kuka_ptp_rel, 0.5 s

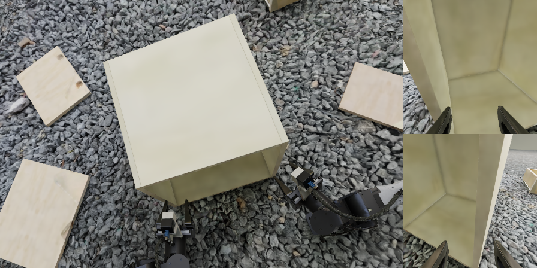R joints 92 22 27 -34 67 27, 148 -165 236, 90 38 -19, 39 -92 1, 55. L joints -88 29 16 -4 -71 -17, 163 149 228, 95 -29 -9, -29 -96 1, 55. Camera -7 -4 1191, 34 2 -94, -30 -95 -13

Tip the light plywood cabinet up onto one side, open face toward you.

R: PTP_REL {A1 -0.33, A2 0.74, A3 1.45, A4 -2.02, A5 -0.93, A6 1.04}
R: GRIP(55.5)
L: PTP_REL {A1 1.46, A2 -0.17, A3 7.12, A4 -14.13, A5 6.82, A6 -4.42}
L: GRIP(55.5)
